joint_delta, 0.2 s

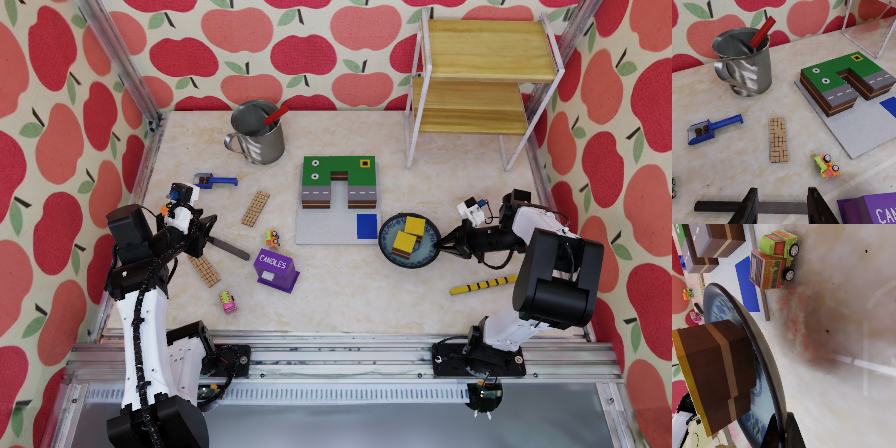R joints -16 89 45 -50 -52 -5, 251 -239 86, 17 76 -62, -15 -60 -78, 4. L joints 20 42 36 -30 39 25, 261 287 216, 80 -38 -47, -43 -90 -1, 33. Camera -177 -2 968, 48 1 -87, 0 -100 -1

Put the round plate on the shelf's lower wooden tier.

R481441476594497657496 L500500500500500500499
